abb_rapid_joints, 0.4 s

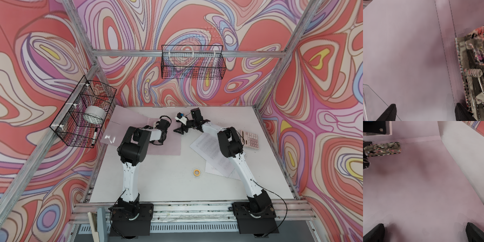R joints 26 158 124 -3 -45 -28, 536 92 18, 19 89 -42, 98 -21 0, 88. L joints -18 124 73 -16 -61 25, 452 315 46, 44 77 -46, -21 -41 -89, 64. Camera -115 72 873, 63 -2 -78, -2 -100 1
T_ROB_R: MoveAbsJ [26.3,158.5,124.0,-2.5,-45.1,-28.4], vmax, fine, tool0;
T_ROB_R: g_MoveTo 87.9;
T_ROB_L: MoveAbsJ [-17.7,123.9,72.5,-15.6,-60.6,24.5], vmax, fine, tool0;
T_ROB_L: g_MoveTo 63.7;

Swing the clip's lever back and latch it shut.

T_ROB_R: MoveAbsJ [26.4,159.0,124.3,-5.2,-42.8,-27.9], vmax, fine, tool0;
T_ROB_R: g_MoveTo 88.0;
T_ROB_L: MoveAbsJ [-18.7,122.0,70.3,-17.0,-60.9,23.5], vmax, fine, tool0;
T_ROB_L: g_MoveTo 64.4;
